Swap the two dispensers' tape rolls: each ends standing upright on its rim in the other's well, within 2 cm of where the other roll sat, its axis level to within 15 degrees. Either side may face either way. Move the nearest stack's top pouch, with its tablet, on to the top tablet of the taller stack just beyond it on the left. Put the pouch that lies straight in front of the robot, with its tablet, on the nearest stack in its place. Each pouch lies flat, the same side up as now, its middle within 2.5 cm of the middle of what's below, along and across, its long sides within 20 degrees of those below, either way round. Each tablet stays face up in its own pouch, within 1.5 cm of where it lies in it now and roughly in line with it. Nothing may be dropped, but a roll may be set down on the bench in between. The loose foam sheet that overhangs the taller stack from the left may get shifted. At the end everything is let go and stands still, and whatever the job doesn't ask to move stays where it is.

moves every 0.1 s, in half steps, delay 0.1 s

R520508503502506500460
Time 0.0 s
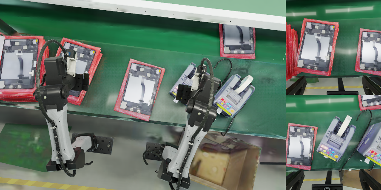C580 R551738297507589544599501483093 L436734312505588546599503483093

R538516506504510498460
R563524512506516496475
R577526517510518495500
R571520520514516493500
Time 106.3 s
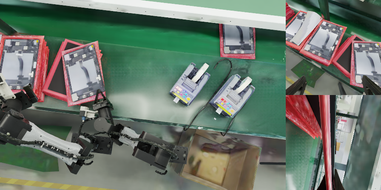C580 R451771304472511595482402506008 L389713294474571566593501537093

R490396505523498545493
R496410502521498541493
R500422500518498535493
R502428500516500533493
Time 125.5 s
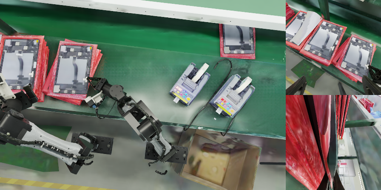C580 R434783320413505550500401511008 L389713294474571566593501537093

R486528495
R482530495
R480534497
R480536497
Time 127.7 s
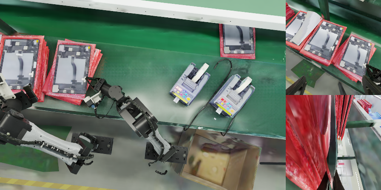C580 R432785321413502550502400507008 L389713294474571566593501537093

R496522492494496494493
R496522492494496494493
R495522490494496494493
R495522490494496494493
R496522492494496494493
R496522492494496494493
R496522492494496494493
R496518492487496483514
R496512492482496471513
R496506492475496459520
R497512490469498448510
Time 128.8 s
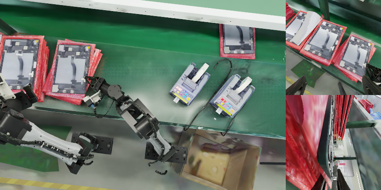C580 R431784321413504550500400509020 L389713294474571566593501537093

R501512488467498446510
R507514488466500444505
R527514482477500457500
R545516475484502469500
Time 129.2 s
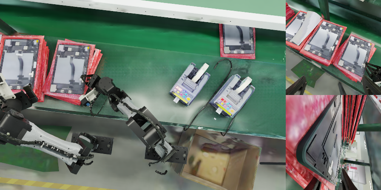C580 R429783321416531545477405523034 L389713294474571566593501537093

R560514464491502481500
R569510458495502488500
R572490459497502492500
R566464462
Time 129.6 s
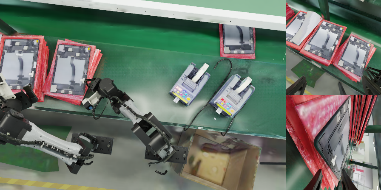C580 R434784314419541542468409527034 L389713294474571566593501537093

R556424474
R551400479500502494500
R539432485496502492500
R530470492496502492500
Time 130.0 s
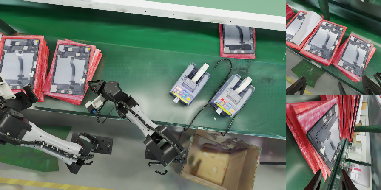C580 R440770311418537543471408524034 L389713294474571566593501537093

R526512496491502489500
R524532496491502489500
R522524499493504490500
R520516501496504492500
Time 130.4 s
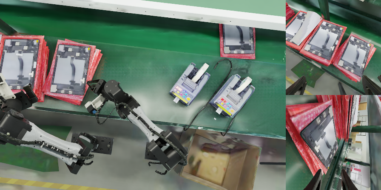C580 R441766310418539543470408525034 L389713294474571566593501537093

R520516503496504492500
R520514503498504494500
R518514503498504494500
R518512503498504494500
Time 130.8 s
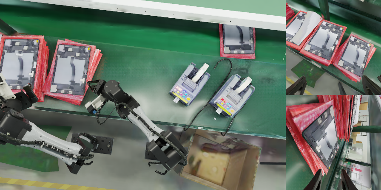C580 R441767309419540542469409526034 L389713294474571566593501537093

R518512503498504494500
R518512503498504494500
R518512503498504494500
R518512503498504494500
R518510503498502494500
R514508503
R510504499
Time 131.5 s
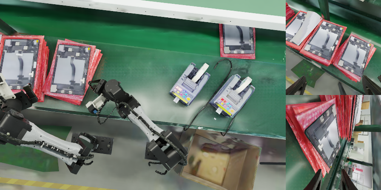C580 R442768310420542543467409527034 L389713294474571566593501537093

R506500498
R504498498
R504498498
R504496498
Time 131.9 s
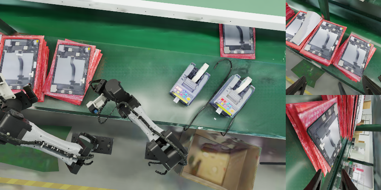C580 R443769310420543543467410528034 L389713294474571566593501537093

R504496498
R504496498
R504496498
R504496498
R504496500
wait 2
R500504498
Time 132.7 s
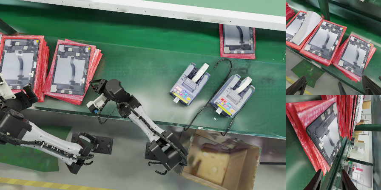C580 R443768310420542543467410527034 L389713294474571566593501537093

R500504498
R500504498
R500504498
R500502498
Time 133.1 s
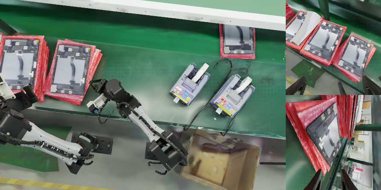C580 R443768310420542543467410527034 L389713294474571566593501537093

R500504498
hold
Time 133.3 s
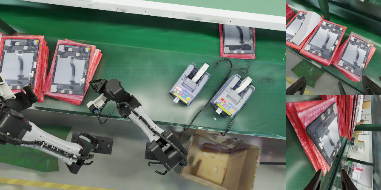C580 R443768310420542543467410527034 L389713294474571566593501537093

done
